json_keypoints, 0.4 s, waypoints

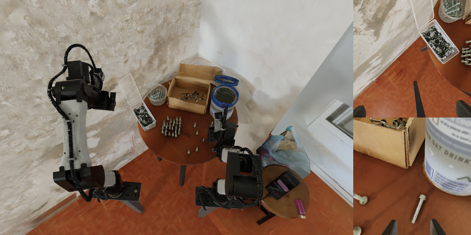R 330 -204 54, 79 21 -58, 24 -97 -1, 35. L 272 273 307, 44 0 -90, -1 -100 -1, 94. Camera -167 -43 999, 49 3 -87, 7 -100 1
{"right": {"points": [234.7, -228.4, 123.3, 323.0, -177.1, 54.6, 336.2, -230.4, 53.8]}, "left": {"points": [220.0, 272.8, 414.6, 272.0, 216.2, 306.3, 272.9, 330.2, 307.1]}}

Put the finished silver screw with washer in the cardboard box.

{"right": {"points": [249.5, -231.3, 77.7, 339.9, -179.2, 12.2, 353.4, -233.3, 11.6]}, "left": {"points": [220.0, 272.8, 414.7, 272.0, 216.2, 306.3, 272.9, 330.2, 307.1]}}
